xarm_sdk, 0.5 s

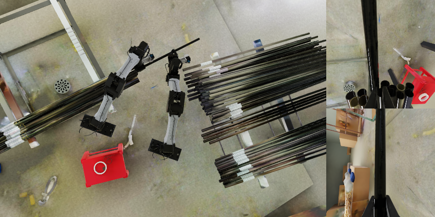R 653 -60 -8, 89 23 -40, -30 -36 -88, 17. L 439 120 25, -9 -14 -99, -66 -74 17, 10. Camera 5 24 1647, 15 -9 -98, 34 -93 14
right.set_servo_cartesian([653.4, -59.8, -7.8, -114.1, -14.7, -69.1])
right.set_gripper_position(150)
left.set_servo_cartesian([439.4, 119.7, 25.0, 170.4, -1.7, -41.5])
left.set_gripper_position(87)

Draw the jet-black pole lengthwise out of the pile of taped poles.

right.set_servo_cartesian([701.3, -121.3, -20.2, -122.2, -17.8, -67.2])
right.set_gripper_position(113)
left.set_servo_cartesian([439.5, 119.6, 24.0, 170.2, -1.4, -41.6])
left.set_gripper_position(84)
